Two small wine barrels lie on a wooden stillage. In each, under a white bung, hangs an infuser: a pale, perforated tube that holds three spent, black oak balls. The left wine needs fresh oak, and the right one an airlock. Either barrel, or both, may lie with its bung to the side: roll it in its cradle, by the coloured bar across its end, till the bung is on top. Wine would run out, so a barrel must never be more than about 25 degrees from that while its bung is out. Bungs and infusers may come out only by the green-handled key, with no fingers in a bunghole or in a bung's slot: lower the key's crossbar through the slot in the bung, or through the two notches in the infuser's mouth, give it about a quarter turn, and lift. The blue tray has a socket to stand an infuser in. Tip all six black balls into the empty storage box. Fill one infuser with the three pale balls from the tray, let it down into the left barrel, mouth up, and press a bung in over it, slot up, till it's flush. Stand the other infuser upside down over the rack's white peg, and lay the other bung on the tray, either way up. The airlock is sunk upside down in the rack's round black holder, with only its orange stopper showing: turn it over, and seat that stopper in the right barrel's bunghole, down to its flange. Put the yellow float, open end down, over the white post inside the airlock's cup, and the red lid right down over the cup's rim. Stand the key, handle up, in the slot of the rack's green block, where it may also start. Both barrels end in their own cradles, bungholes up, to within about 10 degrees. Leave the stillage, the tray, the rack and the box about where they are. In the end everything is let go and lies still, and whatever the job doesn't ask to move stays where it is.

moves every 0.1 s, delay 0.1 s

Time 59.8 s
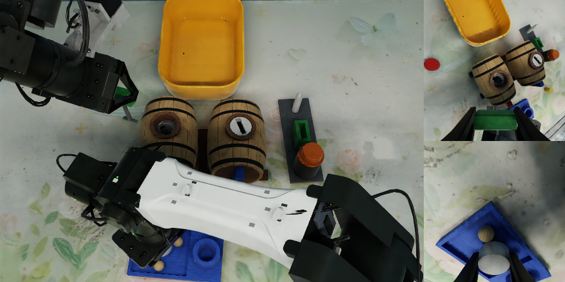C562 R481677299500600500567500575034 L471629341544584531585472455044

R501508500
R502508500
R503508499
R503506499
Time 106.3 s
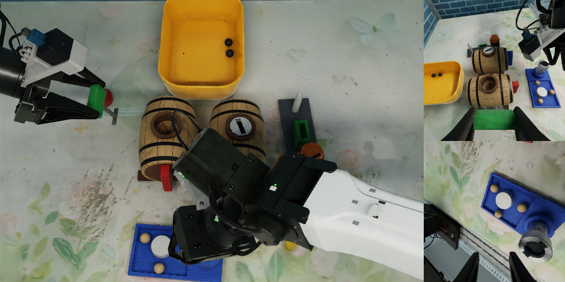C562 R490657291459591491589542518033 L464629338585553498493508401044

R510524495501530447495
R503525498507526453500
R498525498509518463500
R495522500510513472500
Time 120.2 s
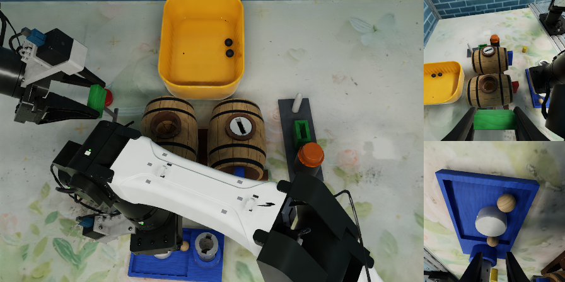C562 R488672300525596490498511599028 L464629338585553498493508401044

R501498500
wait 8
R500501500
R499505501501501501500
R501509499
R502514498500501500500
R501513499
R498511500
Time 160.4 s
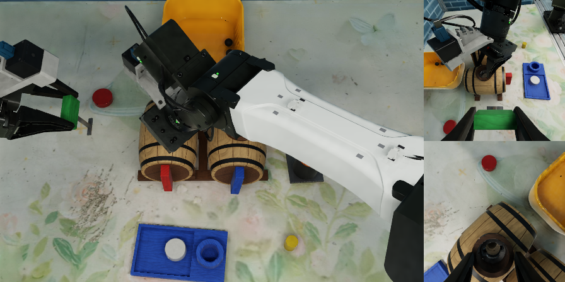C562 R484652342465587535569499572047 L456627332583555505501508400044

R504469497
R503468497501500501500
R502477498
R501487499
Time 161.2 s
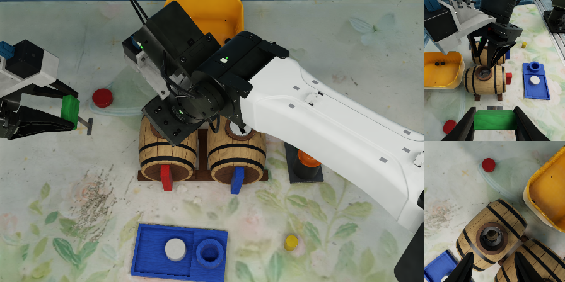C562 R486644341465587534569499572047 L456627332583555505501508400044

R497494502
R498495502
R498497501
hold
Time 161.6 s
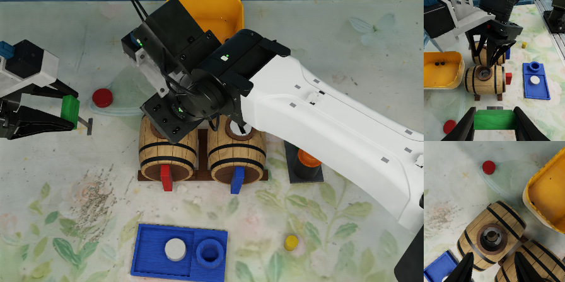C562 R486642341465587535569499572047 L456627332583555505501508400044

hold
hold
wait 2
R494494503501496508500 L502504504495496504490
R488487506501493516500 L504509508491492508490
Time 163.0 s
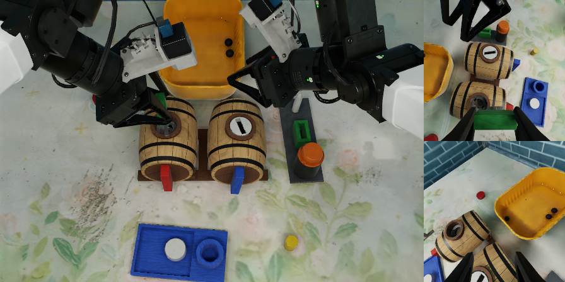C562 R516637357425554539558524578047 L490632336561579504518491402043

R540504512512493515500 L561504526509477501490
R529511507507494510500 L550504522509481499490
R512515500503494507500 L532501520509486498490
R502518496499494504500 L518500518508490498490
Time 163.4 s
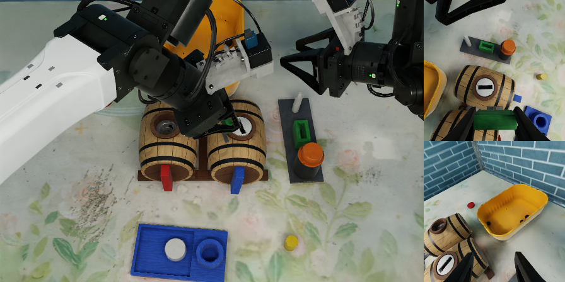C562 R533635363419538545555521581047 L511637336556582513531493405044

R497518494498495503500 L508498516507493499490
R497517494497496502500 L504497514507495500490
R498517495497496502500 L503496513507496500490
R498518495496497502500 L502496513506496500490
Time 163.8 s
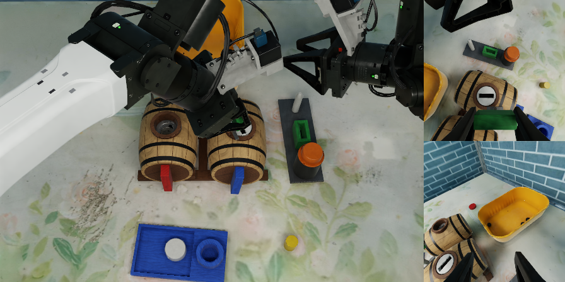C562 R533635363417535544553521582047 L513637338557581516535494407044

R499517496497497501500 L502497512506496500490
R500511497 L502497512506496500490
R500503499 L502497510505497500490
L502498507504498500490
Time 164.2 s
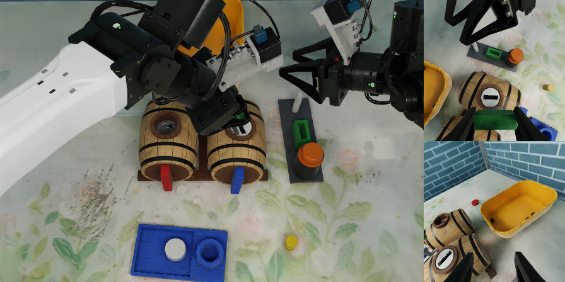C562 R532640362416536541550524583047 L513637340556580520537497407044

L502499503
hold
hold
hold
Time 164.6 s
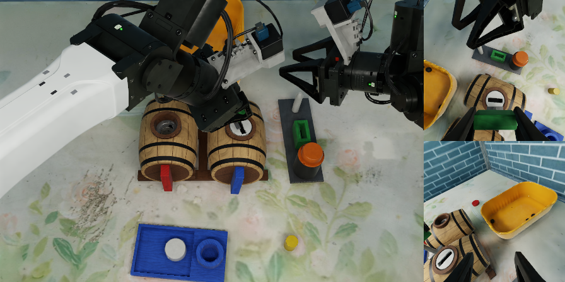C562 R532640362416535540550523584047 L513637341556580523539500408044

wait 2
L501501498499503500490
L502502497499505500490
L505504499499506500490
L508504501499507500490
L508502503500506499490
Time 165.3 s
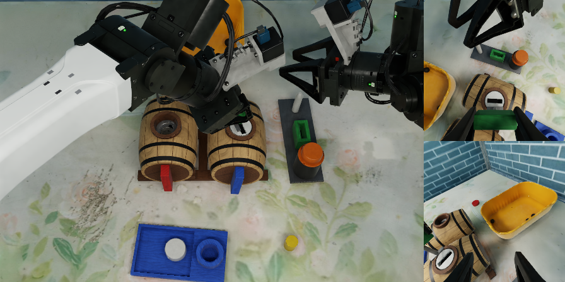C562 R532640362416535540550523584047 L514639341555581521537499407044

L508497504501505498490
L505494502501504498490
L504494501501503498490
L504495501501503498490
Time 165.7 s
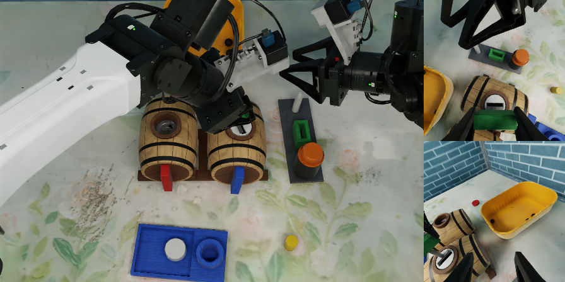C562 R532640362416535540550523584047 L515641342555581520535499406044

L503495500501503498490
L503495500501503498490
L503495500501503498490
L503495500501503498490
L503495500501503498490
L503495501
L502495501
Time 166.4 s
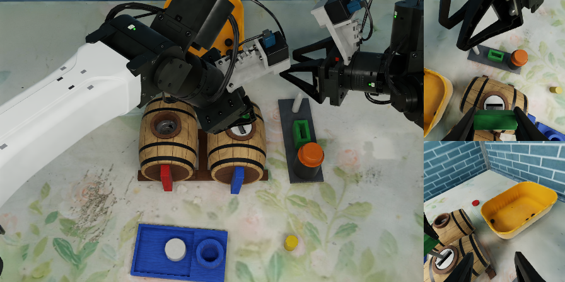C562 R532640362416535540550523584047 L515640342556581519533499406044

L502496502
L501497501
L501498501
hold
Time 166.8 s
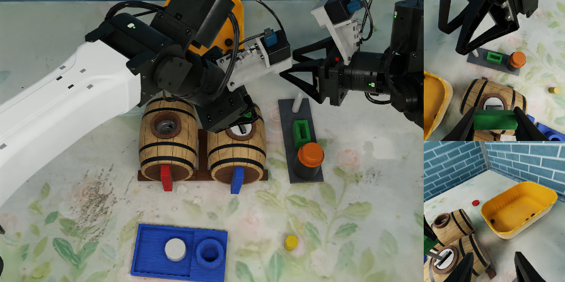C562 R532640362416535540550523584047 L516639342557580519532499405044

hold
hold
hold
hold
hold
hold
L499501501
L498501501
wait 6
L500501501
hold
L500503501
L499505501
L499506501
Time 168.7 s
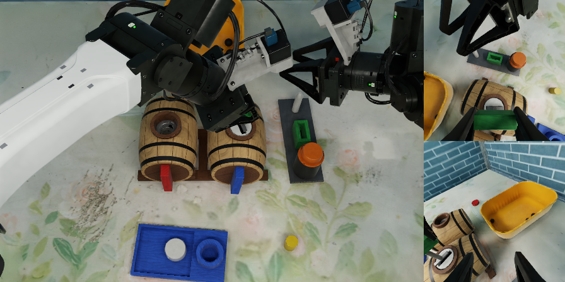C562 R532640362416535541550524583047 L516639342558580519532499405044

L499508500
L498511500
L498512500500500500490
L498513499499500501490
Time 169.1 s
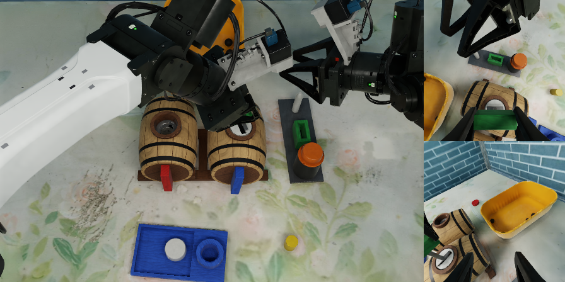C562 R532640362416535541550524583047 L517640342558579519532500405044

L497513498
L496512497
L495512497
L494512496497499503490
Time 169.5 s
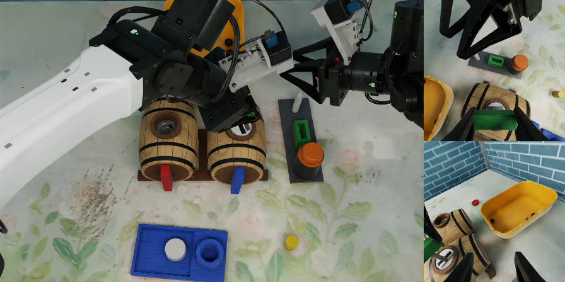C562 R532640362416535541550524583047 L518641343560577520531501405044

L493512496497499503490
L493512495497499504490
L493512495497499504490
L493512495497499504490
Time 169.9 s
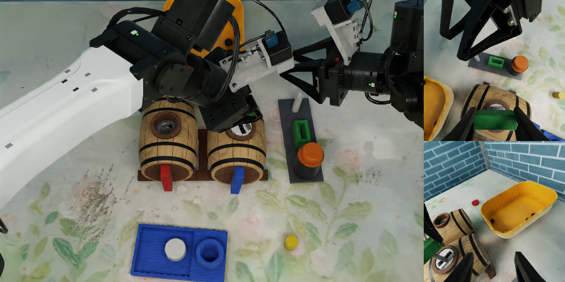C562 R532640362416535541550524583047 L518641343560577520531501405044

L493512495497499504490
L493511496497499504490
L494510497497499504490
L494510497497499504490
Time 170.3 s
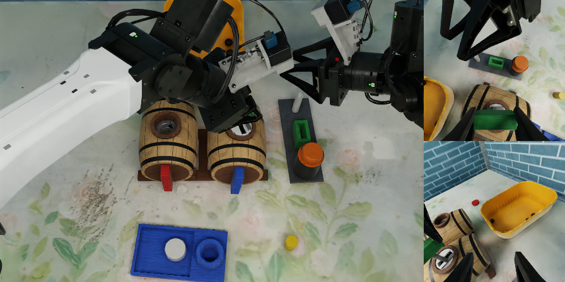C562 R532640362416535541550524583047 L518641343561577521531501405044

L494510496497499503490
L495510496497499503490
L495509496497499503490
L495509496496499503490
L495509496496499503490
L495509496496499503490
L495509496496499503490
L495509496496499503490
L495509496497499503490
L495509496497500503490
L495509496497500503490
L495507497497499503490
L496506497497499503490
L496502497497499503490
L497497497497499503490
L497494498497500503490
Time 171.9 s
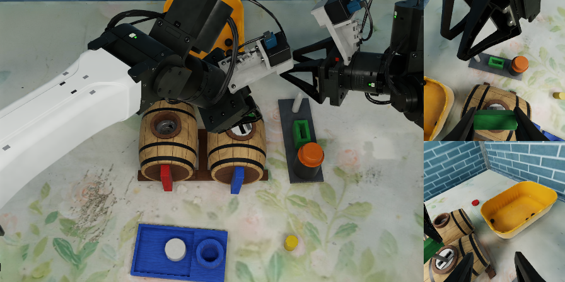C562 R532640362416535541550524583047 L517641343560577520531501405044

L498491499498500503490
L501490500
L503489502
L505484502502501497490
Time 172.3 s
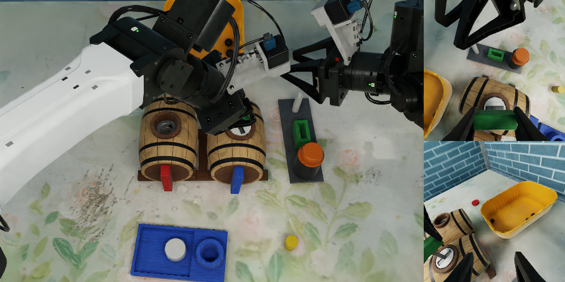C562 R532640362416535541550524583047 L515643342555581518533499406044

L506481501502501496490
L507481500502501496490
L507480500502501495490
L507480500502502495490
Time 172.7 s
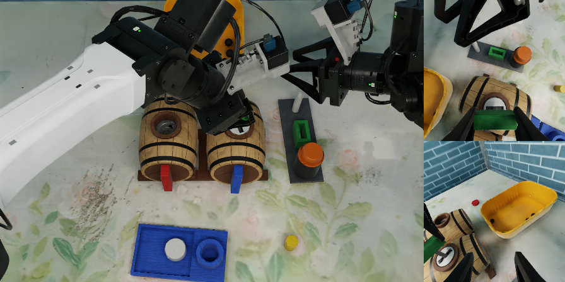C562 R532640362416535541550524583047 L515643342554582519533499406044

L507481500502502495490
L508482501503502495490
L509484503503502495490
L508486503503501495490
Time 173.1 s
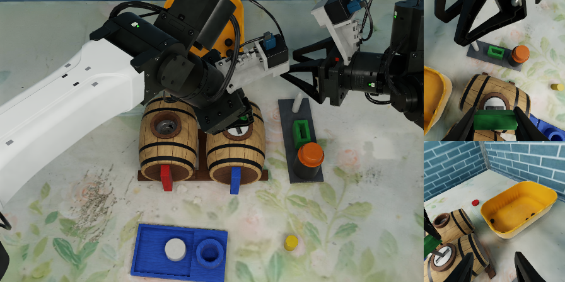C562 R532640362416535541550524583047 L515642342554582518533498406044

L507488503503501495490
L505493503503501496490
L505493505504500497490
L504494505504500497490
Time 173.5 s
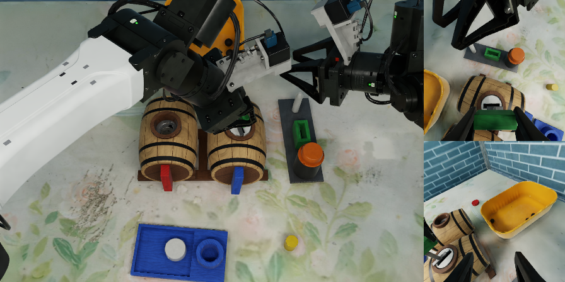C562 R532640362416535541550524583047 L515640341556582516532496405044

L503494505504499498490
L502495505503499498490
L501497503
L499498501
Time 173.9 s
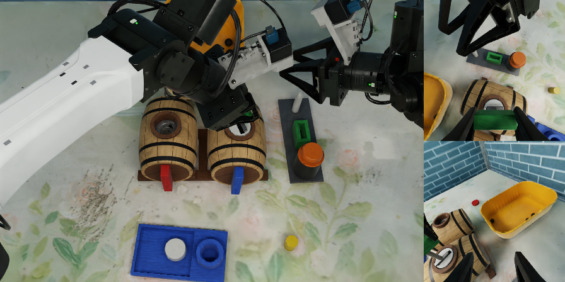C562 R532640362416535541550524583047 L517639342557580518532498405044

hold
L498498499
L499497500
L499497500
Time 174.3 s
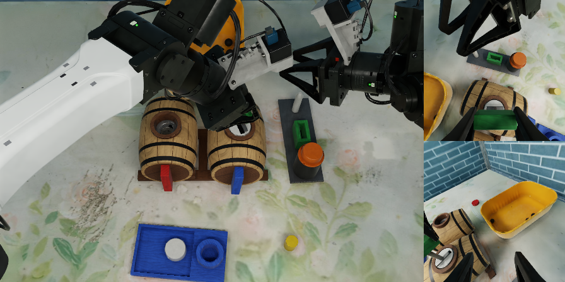C562 R532640362416535541550524583047 L517639342558580518532498405044

hold
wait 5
L498502500
L497502500
L496503499
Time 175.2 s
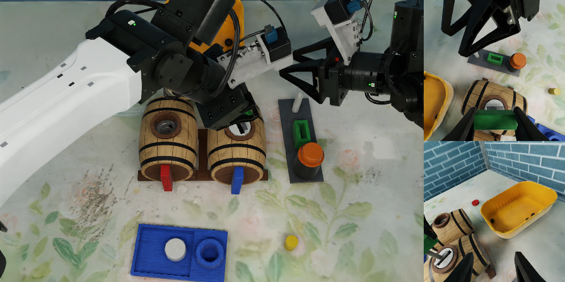C562 R532640362416535541550524583047 L516639342557580518532498405044

L497502500
L497500501
L498499502
L499499502
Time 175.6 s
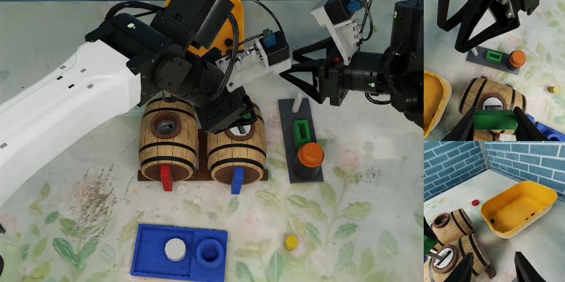C562 R532640362416535541550524583047 L516640341557580518532498405044

L499499502
L499499503
L500499504502501499490
L499501503
L500504501
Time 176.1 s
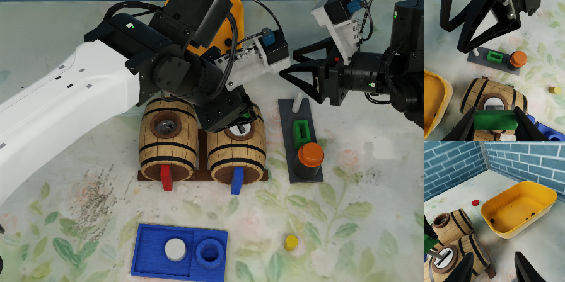C562 R532640362416535541550524583047 L516640342557580519533499406044

L500505499
L501505500
L501503501
L502503501
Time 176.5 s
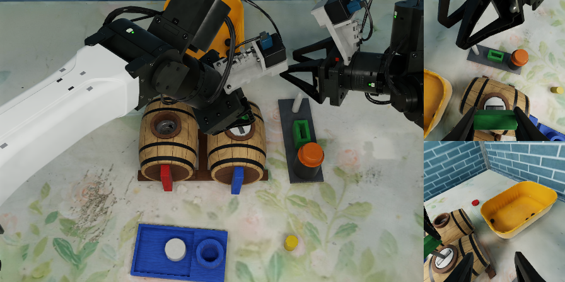C562 R532640362416535541550524583047 L515642342557580519533499406044

L501505500
L500507500500501501490
L500506499
L500504500
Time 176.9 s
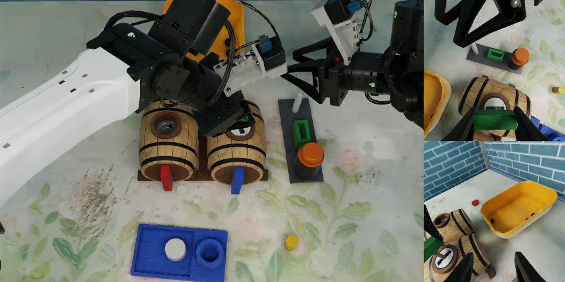C562 R532640362416535541550524583047 L515643342557580519533499406044

L500504500
L500504500
L500503499
L500503499
L500503499
L500503499
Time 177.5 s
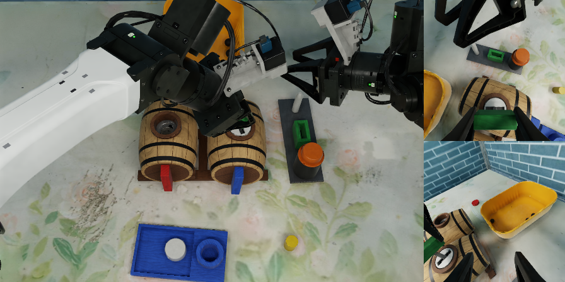C562 R532640362416535541550524583047 L515643342558580519532499405044

L500503499
L500503499
L500503500
L500503499
L500503499
L500503499
L500503499
L498501506500491500490
L497500513500482499490
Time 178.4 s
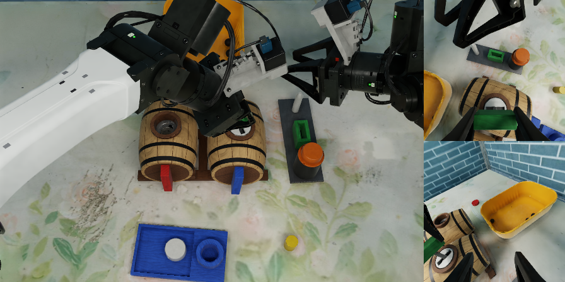C562 R532640362416535541550524583047 L515643342558579519532499405044

L494499514500471499490
L491499514500464499490
L489500512500459500490
L487501510499457500490
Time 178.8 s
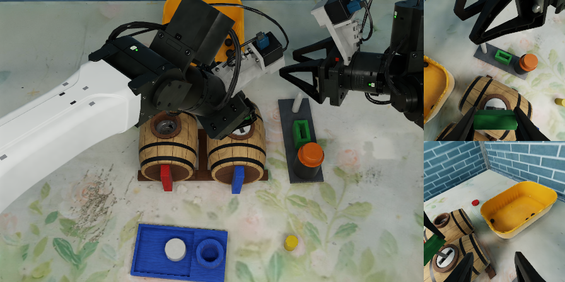C562 R532640362416535541550524583047 L515643343553579530551498414044

L485502508499456501490
L483502506498455501490
L481504504498455502490
L480504501498455502490
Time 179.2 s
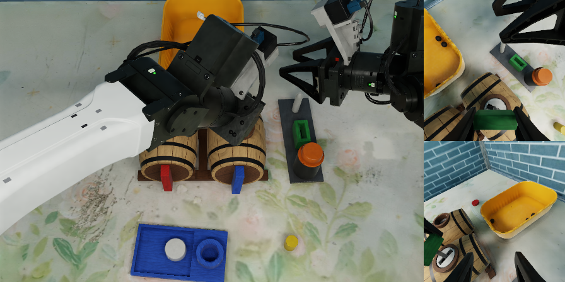C562 R532640362416535541550524583047 L514643344539579547578498438044

L479505499497455503490
L479506498497455504490
L479507497497456505490
L478507495497457505490
